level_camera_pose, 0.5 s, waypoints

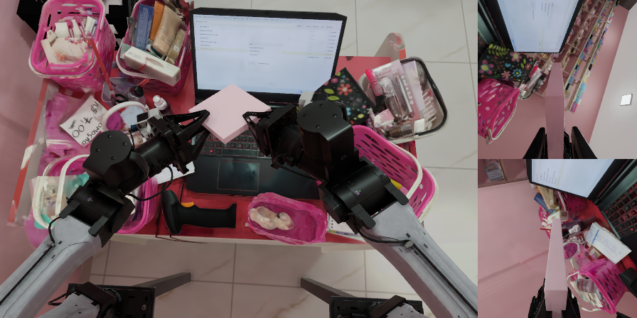R 4 564 238, -66 44 61, 18 88 -44, 8. L -79 578 240, 74 19 64, -16 -88 45, 28. Camera 860, -3 96 28, 100 3 0
R501641309434544561518588456008 L480645310574519564484412545028

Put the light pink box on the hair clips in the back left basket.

R501641309434544561518588455001 L480645310574520564484412546006
